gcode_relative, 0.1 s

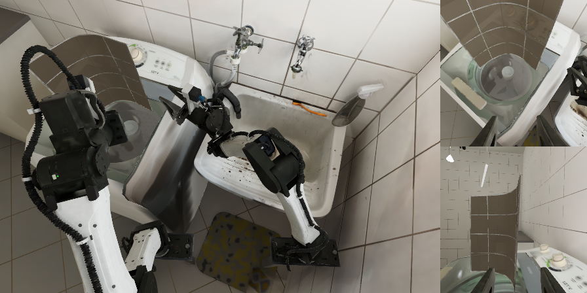R 405 212 568, 39 82 42, 90 -44 3, 45. L 227 309 675, 75 28 -59, 34 -94 -1, 40. Camera -82 22 1140, 47 3 -88, 4 -100 -1

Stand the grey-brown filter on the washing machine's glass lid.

T1 G91 G1 X0.1 Y0.4 Z-0.2 A0.0 B0.0 C0.0 S46.1
T2 G91 G1 X0.0 Y0.0 Z0.0 A0.0 B0.0 C0.0 S40.5
